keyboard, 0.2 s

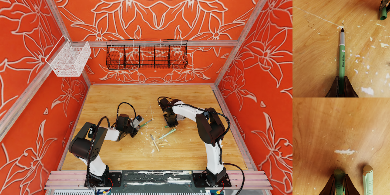R 163 863 465, 9 100 4, 34 1 -94, 16. L -58 863 449, 61 64 46, 60 1 -80, 9. Camera 877, -1 77 64, 100 1 0

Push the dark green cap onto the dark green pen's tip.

R> d5 r27 w3 q1 x16 L> d10 r26 s1 x9
